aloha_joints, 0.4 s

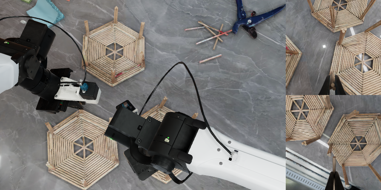R joints 62 87 68 -63 2 30, 139 -51 121, 9 10 -99, 54 -84 -3, 4. L joints -20 102 66 -50 36 84, 274 102 80, -14 -57 -81, -96 26 -2, 10. Camera 0 2 875, 35 -6 -94, -2 -100 5
[-0.347, 1.775, 1.158, -0.871, 0.625, 1.467, 0.10, 1.090, 1.515, 1.188, -1.095, 0.032, 0.520, 0.04]

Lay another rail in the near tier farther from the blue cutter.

[-0.347, 1.775, 1.158, -0.871, 0.625, 1.467, 0.07, 1.197, 1.669, 1.408, -1.025, 0.037, 0.357, 0.01]
